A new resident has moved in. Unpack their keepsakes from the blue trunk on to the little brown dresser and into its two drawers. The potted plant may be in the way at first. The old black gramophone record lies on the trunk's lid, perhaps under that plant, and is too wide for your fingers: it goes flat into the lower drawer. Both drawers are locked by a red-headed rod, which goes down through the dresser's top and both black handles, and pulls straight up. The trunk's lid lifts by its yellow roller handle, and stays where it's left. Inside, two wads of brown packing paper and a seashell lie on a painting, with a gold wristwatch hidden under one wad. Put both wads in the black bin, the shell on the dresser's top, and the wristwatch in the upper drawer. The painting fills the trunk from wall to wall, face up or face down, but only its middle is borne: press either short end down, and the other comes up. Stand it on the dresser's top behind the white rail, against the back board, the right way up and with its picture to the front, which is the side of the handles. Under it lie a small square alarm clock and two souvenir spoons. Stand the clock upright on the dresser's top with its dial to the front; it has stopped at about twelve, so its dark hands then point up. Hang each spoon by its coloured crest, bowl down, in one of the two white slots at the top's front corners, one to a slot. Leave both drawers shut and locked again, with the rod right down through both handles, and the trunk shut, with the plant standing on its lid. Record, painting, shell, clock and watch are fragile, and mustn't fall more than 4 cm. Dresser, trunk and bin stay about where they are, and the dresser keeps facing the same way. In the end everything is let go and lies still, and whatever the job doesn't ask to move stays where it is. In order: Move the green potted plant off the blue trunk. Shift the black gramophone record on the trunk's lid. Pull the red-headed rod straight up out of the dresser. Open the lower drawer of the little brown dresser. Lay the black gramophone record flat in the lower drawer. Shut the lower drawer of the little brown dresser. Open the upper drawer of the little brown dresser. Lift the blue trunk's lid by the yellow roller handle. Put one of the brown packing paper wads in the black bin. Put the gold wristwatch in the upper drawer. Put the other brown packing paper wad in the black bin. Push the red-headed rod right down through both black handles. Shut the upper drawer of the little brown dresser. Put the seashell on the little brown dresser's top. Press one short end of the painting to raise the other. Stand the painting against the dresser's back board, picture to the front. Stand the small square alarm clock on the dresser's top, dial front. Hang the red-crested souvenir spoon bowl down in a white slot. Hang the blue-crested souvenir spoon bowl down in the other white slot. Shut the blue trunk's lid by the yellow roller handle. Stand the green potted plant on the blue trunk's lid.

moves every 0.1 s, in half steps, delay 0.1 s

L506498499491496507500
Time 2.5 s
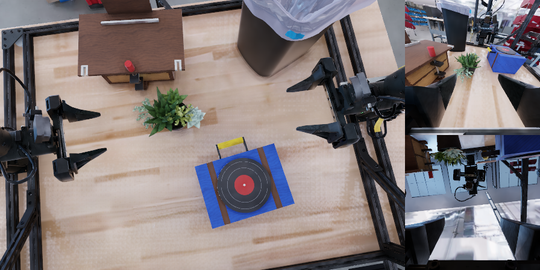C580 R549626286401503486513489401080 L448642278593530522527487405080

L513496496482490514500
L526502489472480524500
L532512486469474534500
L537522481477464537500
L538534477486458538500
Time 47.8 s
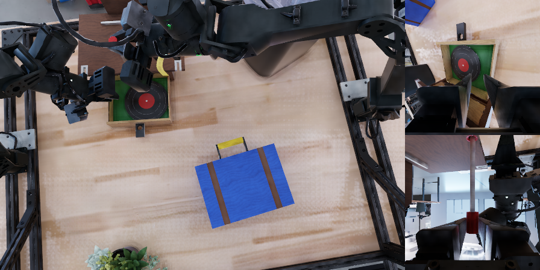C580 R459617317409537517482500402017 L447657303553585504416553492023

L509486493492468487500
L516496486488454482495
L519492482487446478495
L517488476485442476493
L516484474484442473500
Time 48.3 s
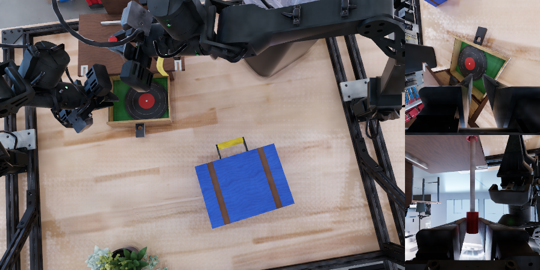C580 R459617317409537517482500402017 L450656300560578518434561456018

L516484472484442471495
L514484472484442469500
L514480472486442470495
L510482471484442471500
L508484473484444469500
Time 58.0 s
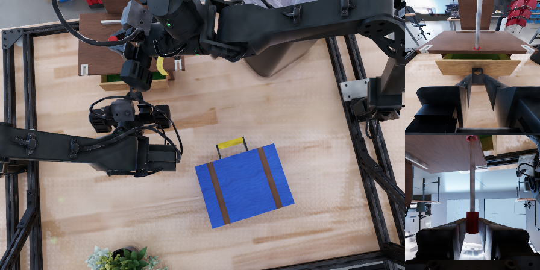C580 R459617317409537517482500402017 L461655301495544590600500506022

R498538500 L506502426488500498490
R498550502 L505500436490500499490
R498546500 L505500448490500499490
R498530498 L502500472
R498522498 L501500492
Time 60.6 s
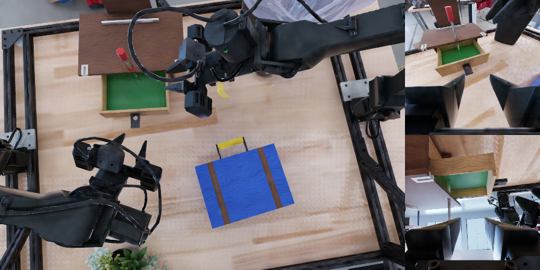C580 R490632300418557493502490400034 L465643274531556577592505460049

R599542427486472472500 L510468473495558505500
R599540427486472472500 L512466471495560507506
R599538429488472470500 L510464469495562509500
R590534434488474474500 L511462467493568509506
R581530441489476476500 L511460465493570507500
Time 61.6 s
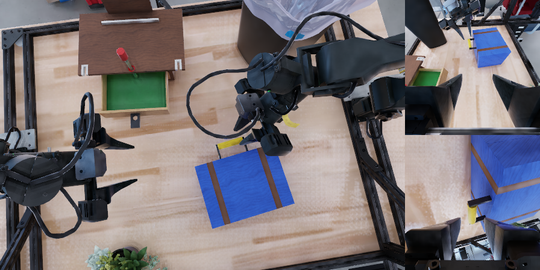C580 R524645275449576459527469409034 L470625258572569503503502400058

L503480482497534504500
L501490490498516502500
L500496498
hold
hold
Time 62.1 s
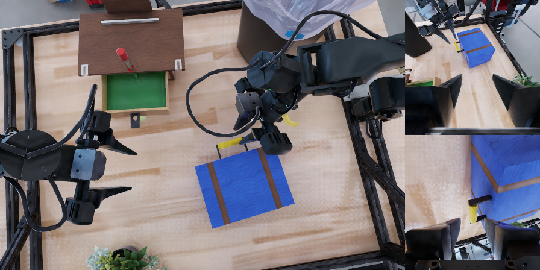C580 R524644275449576459527469409034 L471623256570570491489499401058

hold
R489516490
R478532483
R473538478
R475538480
R486522488500500500492
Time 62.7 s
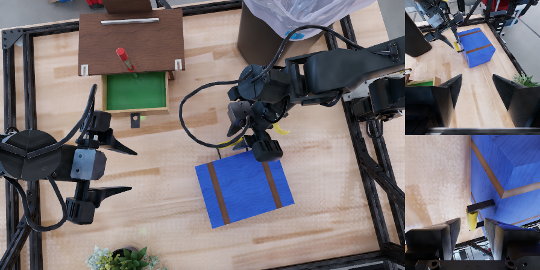C580 R519651272449576459528469409034 L471623256570571492489500401058

R497508495500502500492
R500502500500502500484
R502502500500500500484
R500500500500500500486
R500502500500500500492
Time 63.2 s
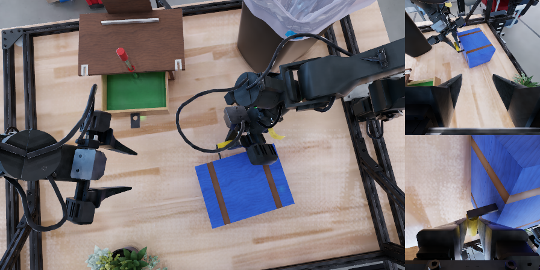C580 R519652271449575459527469409015 L471623256570570492489500401058

R500498500500500500494
R500500500500500500494
hold
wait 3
R503474492502500500490
R506446485504500503490
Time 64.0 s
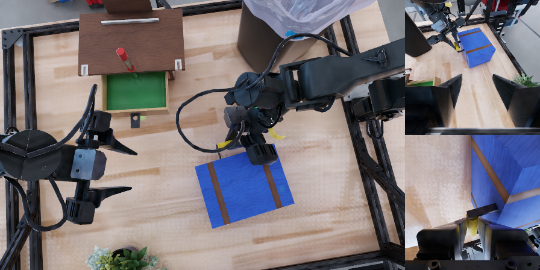C580 R519651271449576459527469409015 L471623256570571492489500401058

R510420469508500503490
R514410458510500503490
R518408444510500503490
R521416434508500503490
R525426425510500503490
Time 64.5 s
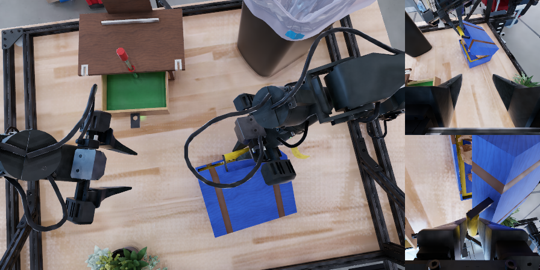C580 R522630260447578466527478406015 L471623256570571492489500401058

R528436417510500503490
R529450409510500503490
R530460403508500501490
R530474401508502501490
R532486400510500501490
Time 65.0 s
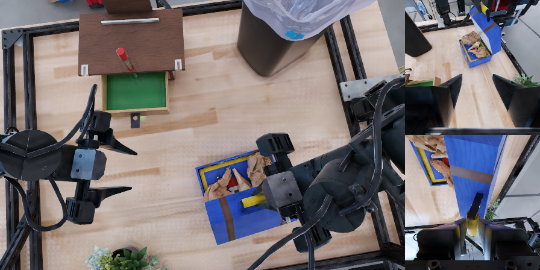C580 R529618237445579473528487405015 L471623256570571492489500401058

R532502400510500503490
R530512399510500503490
R530526403510500501490
R527536409510500501490
R522536428506500501490
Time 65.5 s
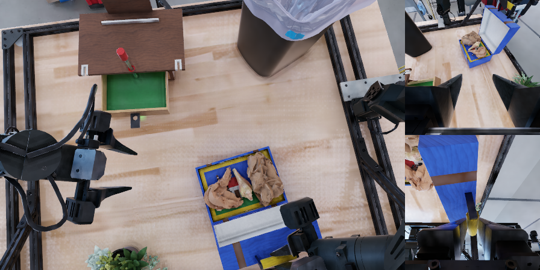C580 R536622212442579480528497404015 L471623256570571492489500401058

R515530448506500501490
R508518475504500501520
R501506492500500500520
R502500498498500500515
hold
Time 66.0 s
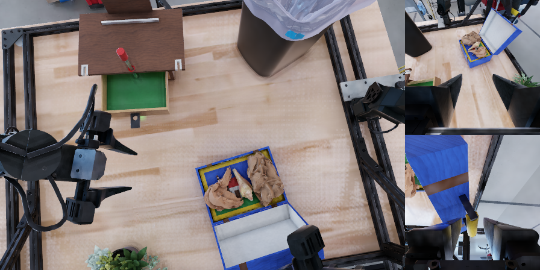C580 R538627206442580482529499404033 L471623256570571492489500401058

hold
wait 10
R511482508
R522462515500500498500
R512456528499500492508
R496460540498500486508
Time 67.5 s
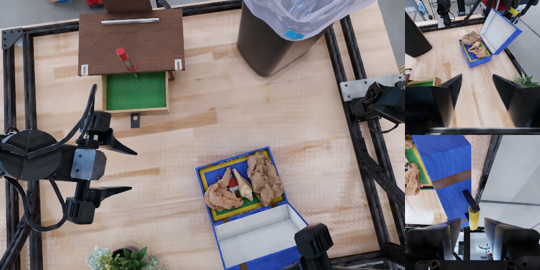C580 R541621208444581482528498404036 L471623256570571492489500401058

R469480560497494475517
R452496570498488471513
R440530578502480468522
R438550582504474470516
R439576576510476475521
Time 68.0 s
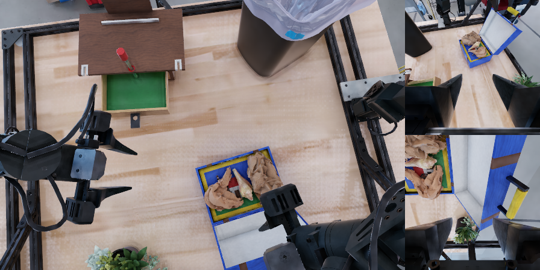C580 R529623226468592476537489408066 L471623256570571492489500401058

R440590570515480478514
R446586555520488485508
R449578547522494487500
R461558533519500493500
R470542524515502494500
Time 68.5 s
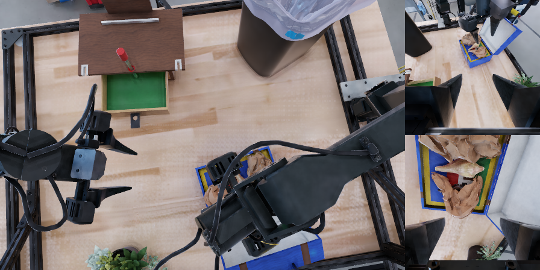C580 R516642240483598488544497410079 L471623256570571492489500401058

R484522512506502497500
R495506503
hold
hold
hold
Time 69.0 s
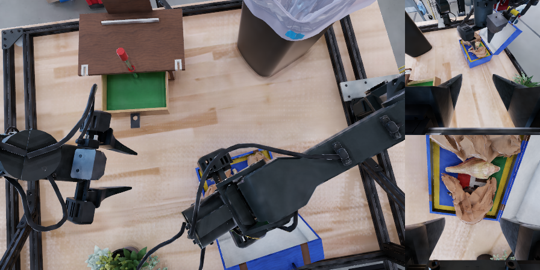C580 R514645242484598492543499410079 L471623256570571492489500401058

hold
R496518499500510500500
R490532501500520500500
R490540499500516500500
R492542499500508500500
R492538497
R492536497
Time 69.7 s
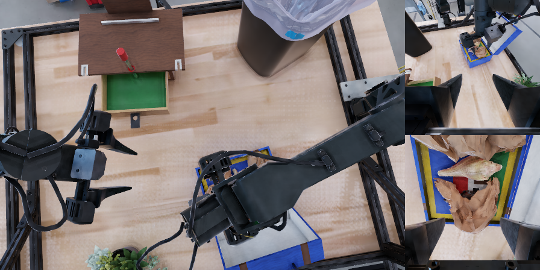C580 R512654241483598493534499406079 L471623256570571492489500401058

R494522497500502500493
R500508500500500500493
R500500500500500500486
R500498500500500500486
R498498500500500500486
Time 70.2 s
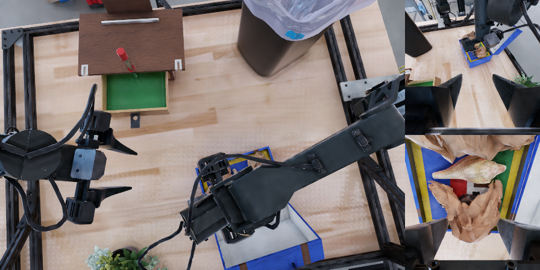C580 R512657241483598493534499406063 L471623256570571492489500401058

R500498498500500500486
R500500500500500500486
R500502500500500500486
R500500500500500500486
R500500500500500500486
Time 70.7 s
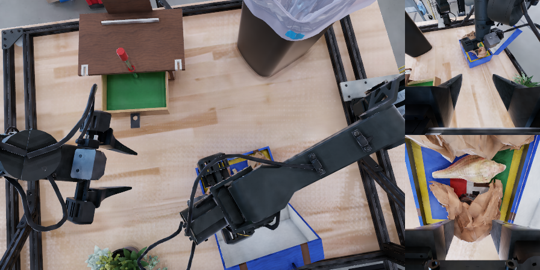C580 R512657241483598493534499406045 L471623256570571492489500401058

R500500500500500500493
R500500500500500500493
R500484498500496500493
R502466500500492500490
R502452500500490500490
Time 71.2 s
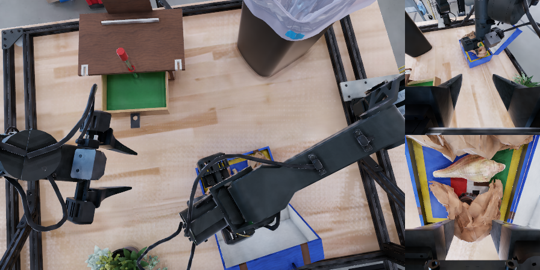C580 R512654241484598493536500407045 L471623256570571492489500401058

R504448501500488500490
R502454500500490502490
R500464500500492502490
R500482500
R500494500
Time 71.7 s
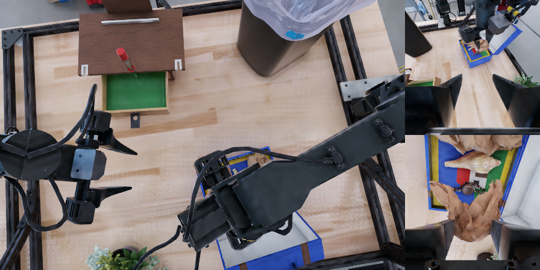C580 R512644241483598492543500410045 L471623256570571492489500401058

hold
hold
R503486523502502502490 L508506499493490505500
R506472545501504504490 L518510499484480510500
R512450574503506506490 L530518500473466518500
R518436589505506509490 L536524499466458524500
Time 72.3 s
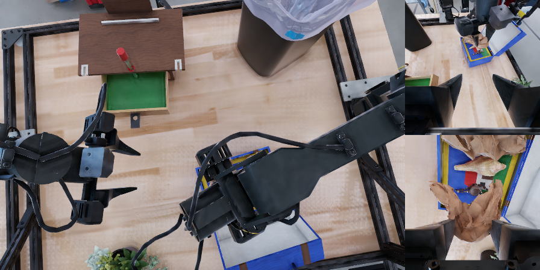C580 R513639248481598493541501409045 L474625256566575493501490401058

R527422597507504511490 L540526500462452525500
R531418597508502513490 L543528498460450527500
R535414598508502515490 L543528498458450528494
R537414598510502516490 L543528498458450528494
R541416599510500518490 L543528498458450528494
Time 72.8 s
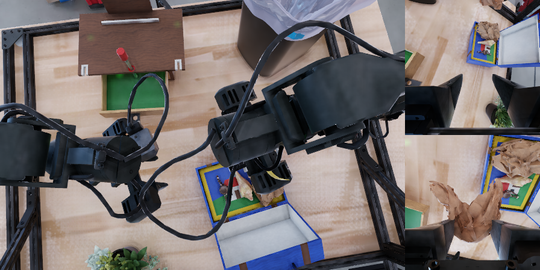C580 R520618272470595499538511408045 L484632255550586492548465420054

R543416599510500518490 L543528496460450527500
R545422597510500518490 L545526494460450527500
R547424597509502519490 L545526496460450529500
R548428602509504521490 L543526496458450528495
R552434606509504521490 L543528496458450528495
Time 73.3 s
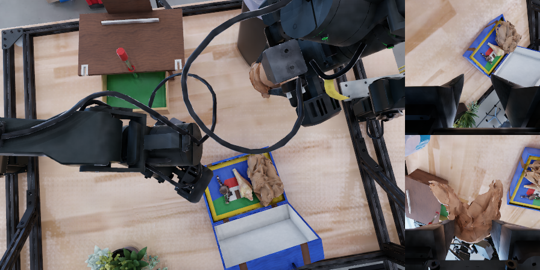C580 R531598298454589507534524409045 L495639254533592479584461463050

R554442607509504521490 L543528496458450528500
R555450611507506521490 L543526494458448528500
R555462613507510523490 L545526494460450527500
R555470615505512525490 L545524494460450527500
R551486614505514523490 L541522498462454525500
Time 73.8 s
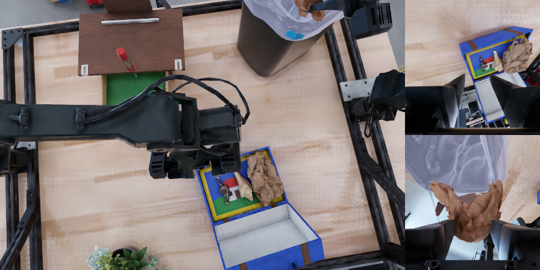C580 R545586326438577515521535409045 L506646253525588460597480516047

R547500610503516521490 L537522497464458523500
R531526593499514506490 L531516498473468518500
R519546579495512493490 L522512499480476515500
R498570556489508476490 L510506497491488507500
R488584543487506466490 L502502500
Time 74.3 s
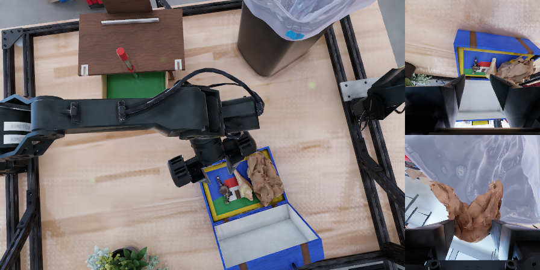C580 R552594348439576520510532406045 L513650252524582448590501543047

R478588527486502458490
R478588525484502455490
R479572519487500464490
R486554514492500473490
R493528509496500485536
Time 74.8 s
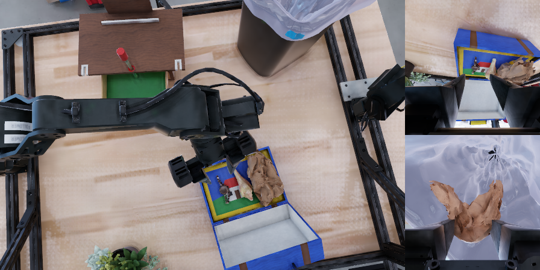C580 R547613354467594510518517403045 L513649252524582449590500543047

R498508502499500494536
R500498502500500500526
R500500502500500500507
hold
hold
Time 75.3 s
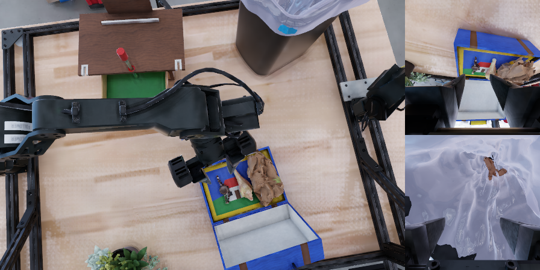C580 R547615354470595509518515403079 L513649252524582449590500543047

hold
hold
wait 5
R505480493504500513500 L505514491
R510460487509500523500 L509526481
R519438480513500536500 L511528479
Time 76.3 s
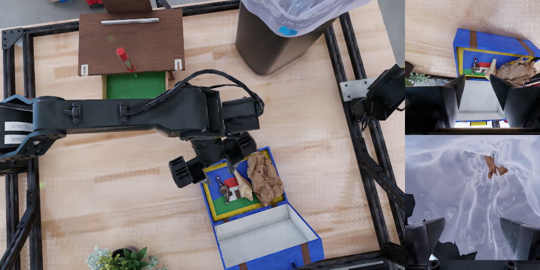C580 R548611353463592512516520403079 L514652250525582449590500543047

R525426477514498542500 L508528483
R526424475514498544500 L508526485
R524424475514498544500 L508528483
R519442480511500534500 L508526483
R512456484509498525500 L508526483
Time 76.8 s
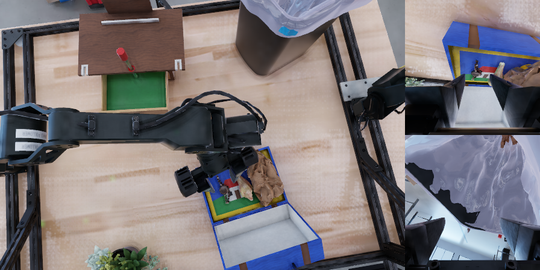C580 R553593348433571522506536407079 L515658246524582449590500543047

R507480491504498513500 L503516490498500500494
R503494496 L500506498498500500494
L500502502500500500489
L502500500500500500489
L502498500500500500489
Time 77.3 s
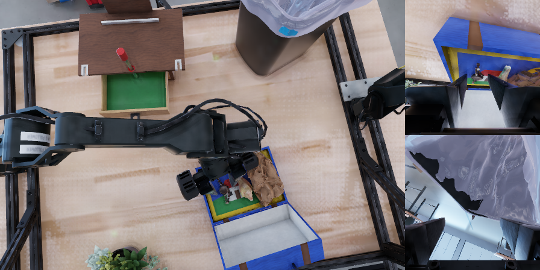C580 R554590347429566523504537407079 L516660245524582448590500543034

L500500500500500500489
L500500500500500500489
L500500500500500500489
L502498500500500500489
L500500500500500500494
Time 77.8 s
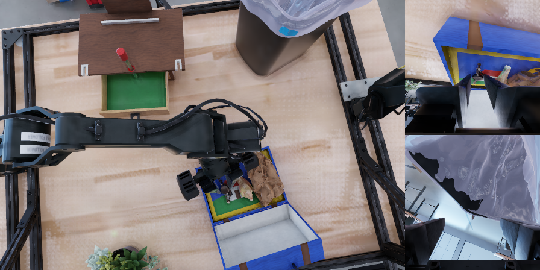C580 R554590347429566523504537407079 L516660245524582448590500543023

L500500500500500500494
L498486500500500500494
L500466500500500500504
L500452500
L500446500
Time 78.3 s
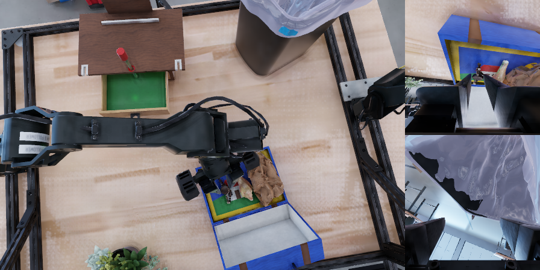C580 R554590347429566523504537407079 L516655245524582448590500543023

L500456500
L500464500
L500480500
L500494500
hold
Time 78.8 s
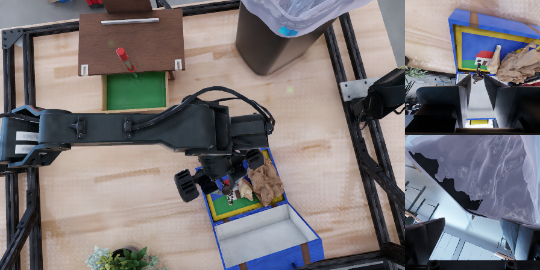C580 R554590347429566523504537407079 L516648245524582448590500543023

hold
L486504514508510497500
L474508529517520494500
L455508544528536490500
L446504551534546487500
L440502552538554487500
